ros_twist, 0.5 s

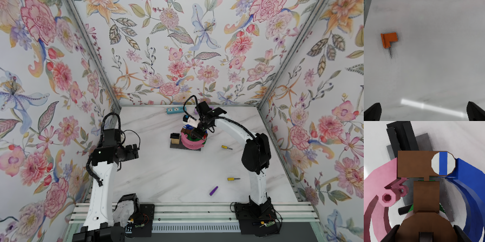R 397 -13 134, 17 39 -91, 91 -42 0, 54. L 226 344 197, 46 8 -88, 24 -97 4, 90. Camera -128 70 892, 63 -1 -77, -1 -100 0

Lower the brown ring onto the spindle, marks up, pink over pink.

right_twist: {linear: {x: -0.001, y: -0.001, z: -0.026}, angular: {x: 0.00, y: 0.00, z: 0.00}}
right_gripper: {position: 0.013}
left_twist: {linear: {x: 0.000, y: 0.000, z: 0.000}, angular: {x: 0.00, y: 0.00, z: 0.00}}
left_gripper: {position: 0.089}
